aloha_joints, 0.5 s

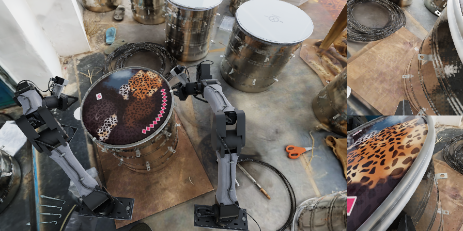R joints 12 131 110 -31 -56 -30, 507 21 463, 17 88 -44, 91 -31 -27, 0. L joints 44 137 117 -59 56 60, 447 475 412, 64 -53 -56, -47 -84 26, 0. Camera -108 -26 1221, 53 2 -85, 8 -100 3
[0.772, 2.385, 2.035, -1.038, 0.983, 1.049, 0.00, 0.206, 2.278, 1.912, -0.537, -0.972, -0.519, 0.00]

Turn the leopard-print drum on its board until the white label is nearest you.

[0.752, 2.402, 2.071, -1.061, 0.964, 1.050, 0.00, 0.212, 2.412, 2.036, -0.654, -1.164, -0.619, 0.00]
